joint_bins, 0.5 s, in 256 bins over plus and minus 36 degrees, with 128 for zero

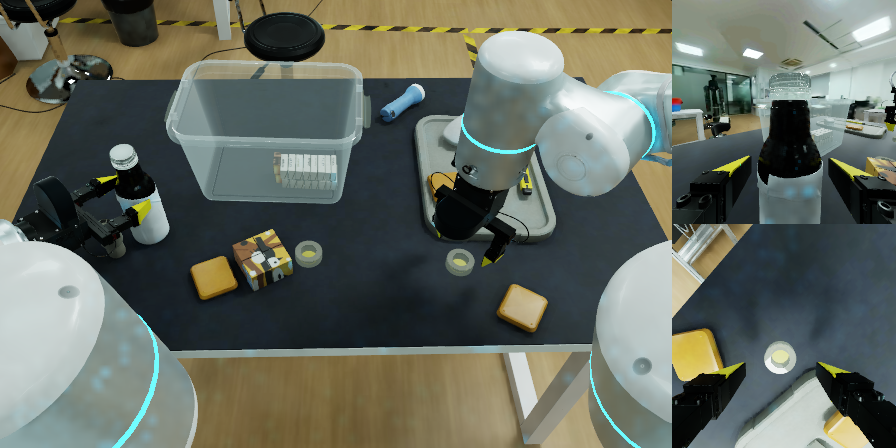R joints -108 66 -23 115 -87 33 0, 631 -195 51, 0 0 -100, 71 70 0, 81. L joints 79 103 38 118 -13 68 51, 712 364 107, 73 -66 -14, -67 -74 0, 82. Camera 53 44 795, 65 -2 -76, -2 -100 1

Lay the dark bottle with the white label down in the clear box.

128 128 128 128 128 128 128 255 127 126 128 127 128 129 128 87
